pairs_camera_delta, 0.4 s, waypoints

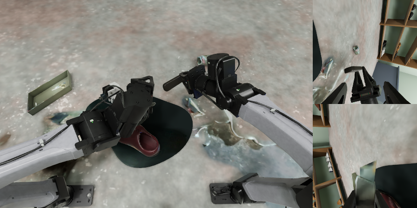R 105 -100 636, -47 -33 82, 34 79 52, 28. L -25 -54 532, 30 -58 75, 7 -77 -63, 57. Camera 724, 2 -48 -88

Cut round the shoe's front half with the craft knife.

R: position x=-23 y=-22 z=-41 rotation rx=+8.3 ry=-5.1 rz=+11.8 grip=-28 | L: position x=+9 y=-8 z=-1 rotation rx=+2.5 ry=+2.8 rz=-7.2 grip=-1
